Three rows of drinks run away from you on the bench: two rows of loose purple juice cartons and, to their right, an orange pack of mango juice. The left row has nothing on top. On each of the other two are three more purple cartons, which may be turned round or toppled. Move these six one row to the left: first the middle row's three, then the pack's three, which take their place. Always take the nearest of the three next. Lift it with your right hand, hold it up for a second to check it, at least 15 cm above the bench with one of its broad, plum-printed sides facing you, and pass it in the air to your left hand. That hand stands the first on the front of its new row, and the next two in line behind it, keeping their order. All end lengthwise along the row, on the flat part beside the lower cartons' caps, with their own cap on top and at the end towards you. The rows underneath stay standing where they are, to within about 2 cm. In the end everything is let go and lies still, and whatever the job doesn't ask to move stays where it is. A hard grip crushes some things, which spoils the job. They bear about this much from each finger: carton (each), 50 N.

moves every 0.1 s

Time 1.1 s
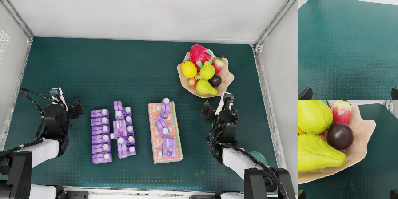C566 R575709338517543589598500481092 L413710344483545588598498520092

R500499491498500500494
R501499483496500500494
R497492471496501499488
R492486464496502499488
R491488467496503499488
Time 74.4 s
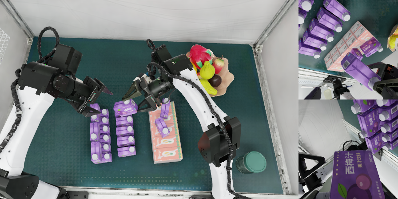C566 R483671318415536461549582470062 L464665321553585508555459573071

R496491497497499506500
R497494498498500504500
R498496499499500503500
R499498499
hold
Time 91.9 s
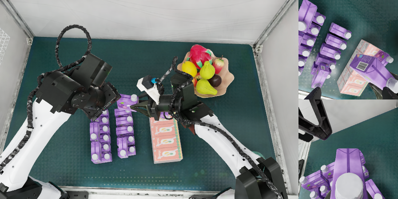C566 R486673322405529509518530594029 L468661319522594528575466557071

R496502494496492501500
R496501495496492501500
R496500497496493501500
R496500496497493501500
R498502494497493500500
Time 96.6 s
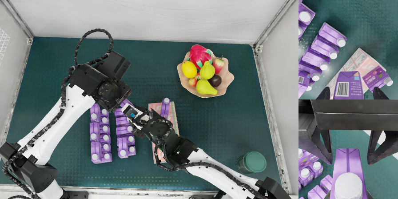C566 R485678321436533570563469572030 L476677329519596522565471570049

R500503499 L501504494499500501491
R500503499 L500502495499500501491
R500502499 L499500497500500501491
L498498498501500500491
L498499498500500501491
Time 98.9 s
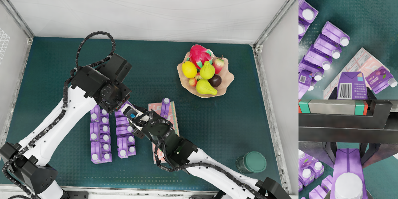C566 R485678320436532569562470572030 L476678327517596521566473571029

R500502500
R500503500
R501503500
R501503500
R501503500
R500503500
R500503500
R501503500
R501503500
R501503500
R500503500
R500503500
R501503500499500499528
R501503500499500499528
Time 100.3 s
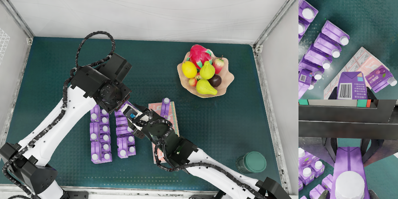C566 R485679320436534569562470572049 L476677327518596521566473570029

R500500500500500500516
R498496501
R498494501 L499502501
R498494501
R504493496
R510491491502501501500
R523489485502506503500 L499504500500503502500
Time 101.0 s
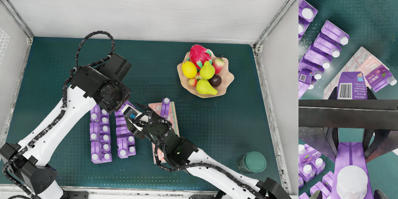C566 R487679319437535569562470572057 L476677327518596521566473570029

R537488480502512505500 L499506499501506503500
R532493483500511504500 L499506499500506503500
R530499491500516507500 L497510498500510505500
R528506499500520509500 L497514497500514508500
R530516499500524510500 L496520495499519510500
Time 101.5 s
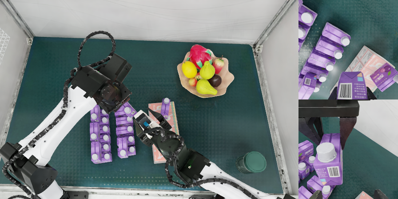C566 R495676314444529578573474562057 L476678327517597520572474564029

R531512500502527513500 L495523494499522512500
R531506501503529515500 L496526493499523513500
R531506503504530516500 L496527493499524514500
R532510503503530515500 L497527494499524514500
R533515503502530513500 L496528496499524514500
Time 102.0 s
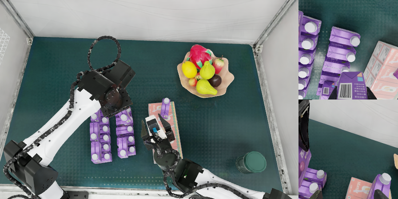C566 R504683313470522593593485534057 L475684324510598516591485539029

R533516501501529513500 L496529496498523514500
R533515500502529513500 L496531496498523515500
R528517500502524510500 L498534497498518513500
R524517501501519507500 L499535497498514511500
R519516501501514504500 L499534498498510508500
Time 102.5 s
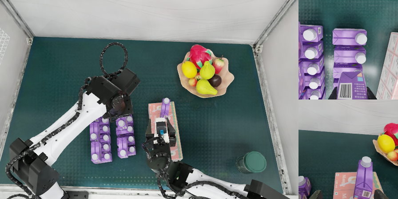C566 R511688314493518598600497507057 L475691321503599515598495517029

R515512500501511503500 L499528500499507507500
R513512500500508500500 L499524500499504506500
R511512501500506499500 L499521499498502505500
R510512502500505498500 L498521497497501505500
R510514503500505497500 L496522495497501505500
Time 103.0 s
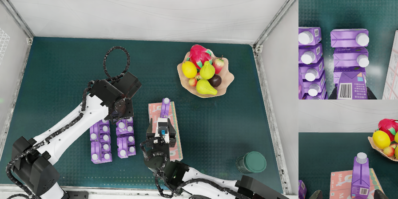C566 R512691314499517598600500502057 L475695321502599515599496513029

R510514503499505497500 L496523494497501505500
R511512503499505497500 L496521495497501505500
R511508502500504497500 L497515497498501504500
R510506501500504497500 L498512498498501504500
R509505500500503497500 L497512497498501504500
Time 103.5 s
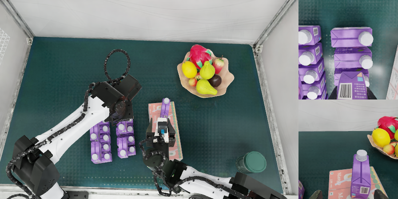C566 R512693315500518598600500500057 L475698320501599514599497513029

R510505500500503497500 L497512497498500504500
R510505500500503497500 L497512497498500504500
R509506500500503497500 L497510498498500504500
R507505499499502497500 L498508499498500503500
R504503499 L498506499
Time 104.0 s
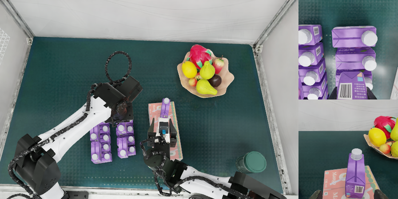C566 R514694315503517598600498497057 L474700320498599513599500512029

R502502499 L499503500
R502502499
hold
hold
hold
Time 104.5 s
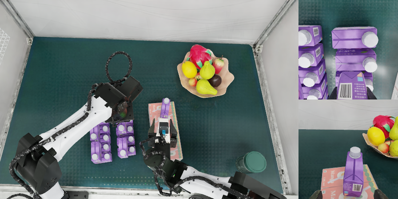C566 R515695315503518598600497497057 L474701320498599513599500512029

hold
hold
R499498500
R499498500
R499498500
R499498500
R499498500
R499498500
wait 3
R500501505501501501500 L501504499501500500504
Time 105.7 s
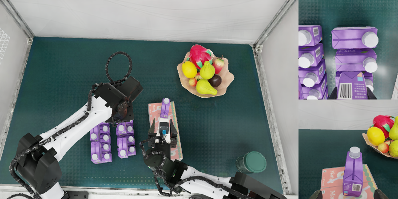C566 R515694315504518598600497497057 L474701320498599513599500512029

R501503509502502502500 L501508499
R503509517501504502500 L501514496
R503517524501506500500 L501517495
R502518525500506499500 L501515496
R497514525501505500500 L501511498502499499500
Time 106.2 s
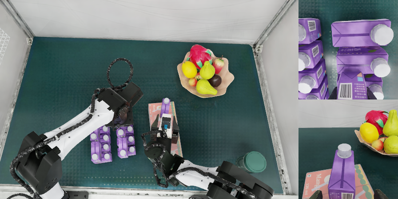C566 R519700321512519597599495488057 L473707317496599510599503511029

R494506520501503502500 L502504501503499498500
R493504516501502502500 L502501501502499498500
R494502510
R494502507
R494502505501499501494 L501500500502499499521
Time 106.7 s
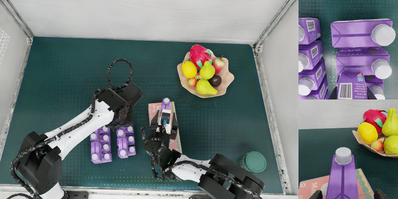C566 R519702325516518597599496484056 L473708317496599511599503511032

R494502504501499500494 L501500500502499499521
R494502504500499500488 L501499500502499499513
R494502504500499500488 L501496501
R495501503500499500488 L500495501
R496501502500499500488 L500495501
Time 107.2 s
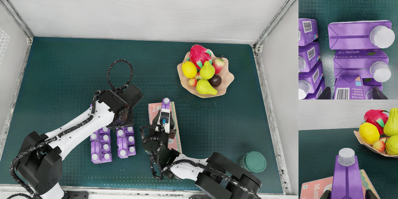C566 R518702326516518597599497484035 L474709318497599512599501512049

R498501501500499500488 L499496500
R498500501500499500488 L499498500
R499500501500499500488
R499500500500499500488
R499500500500499500494
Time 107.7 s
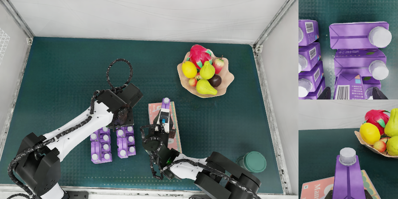C566 R518702326515518597599497485029 L474708318497599513599501512049

R499500500500499500494
R500496497499500499494 L499493498
R501491494497500497504 L498486496498500501500
R494483491495493497500 L499473499500506498500
R488474490493486497500 L501461503503512495500
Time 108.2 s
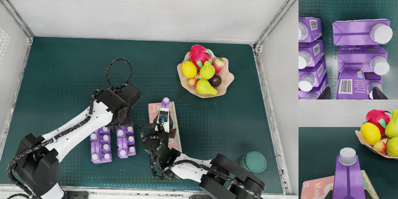C566 R518700326513521597599494488029 L473705317497599513599501511049

R481473491492479500500 L503460507507518491500
R476478492491475500500 L504465509508523488500
R476485493489473498500 L501474509508525487523
R477488494489473498500 L500481508508526487523
R479486494489473499500 L502485506509527487512
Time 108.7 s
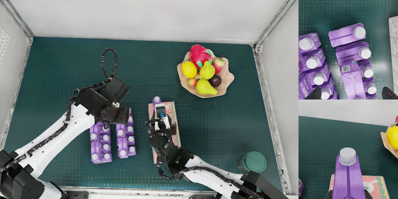C566 R511694324485533593598495518029 L472693318514597520598489487071

R478483493490472500500 L505484507510528486500
R478481492490472501500 L506482509511529485500
R477480491491471501500 L506481510511528484500
R477479490491471502500 L507481509512528484500
R478478489491471502500 L508480508512529484500
